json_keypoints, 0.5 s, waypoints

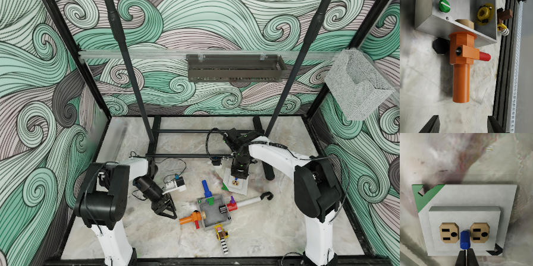R 345 -98 66, 1 0 -100, 97 -26 1, 0. L 192 166 57, -46 -64 -62, -68 -20 70, 45. Camera -52 74 844, 63 -1 -78, -1 -100 1
{"right": {"points": [343.7, -98.4, 185.6, 335.1, -95.5, 65.5, 354.5, -100.7, 65.7]}, "left": {"points": [246.5, 242.5, 131.7, 169.7, 159.7, 79.7, 214.1, 172.6, 34.1]}}

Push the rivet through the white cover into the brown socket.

{"right": {"points": [342.8, -99.2, 179.2, 333.2, -96.9, 59.2, 352.6, -102.0, 59.2]}, "left": {"points": [246.2, 242.5, 131.5, 169.5, 159.8, 79.4, 213.7, 172.6, 34.1]}}
